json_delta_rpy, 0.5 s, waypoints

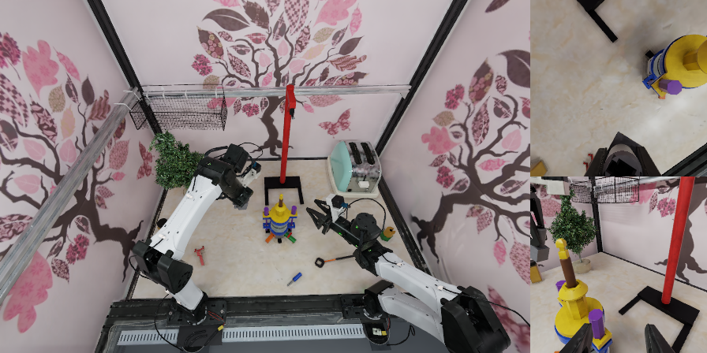R 283 -118 233, 73 69 -4, 68 -73 -5, 42. L 304 134 269, 29 -20 -94, -66 -75 -5, 22. Camera -127 63 894, 65 -1 -76, -3 -100 -1

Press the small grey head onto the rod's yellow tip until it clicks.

{"right": {"position": {"x": -0.5, "y": 3.3, "z": 15.4}, "rotation": {"roll": 0.0, "pitch": -3.1, "yaw": 2.3}, "grip": 0.49}, "left": {"position": {"x": 2.3, "y": -98.5, "z": 95.4}, "rotation": {"roll": -13.9, "pitch": -16.7, "yaw": 28.8}, "grip": 0.00}}
